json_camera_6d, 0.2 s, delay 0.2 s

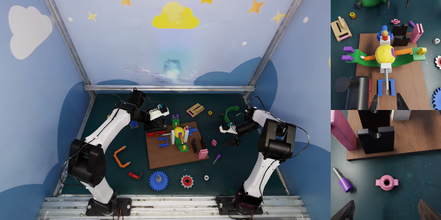R 331 162 922, -69 49 53, -6 -77 64, 82. L -23 73 816, 71 35 62, 17 76 -63, 23. Camera 879, 2 -64 -77
{"right": {"position": [0.331, 0.162, 0.922], "rotation": [-0.719, -0.408, -0.563, -0.061, -0.770, 0.635], "gripper": 0.082}, "left": {"position": [-0.023, 0.073, 0.816], "rotation": [0.685, -0.550, -0.478, 0.174, 0.760, -0.626], "gripper": 0.023}}

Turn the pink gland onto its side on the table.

{"right": {"position": [0.310, 0.179, 0.949], "rotation": [-0.724, -0.395, -0.566, -0.058, -0.782, 0.620], "gripper": 0.083}, "left": {"position": [-0.023, 0.073, 0.816], "rotation": [0.684, -0.551, -0.478, 0.175, 0.760, -0.626], "gripper": 0.023}}
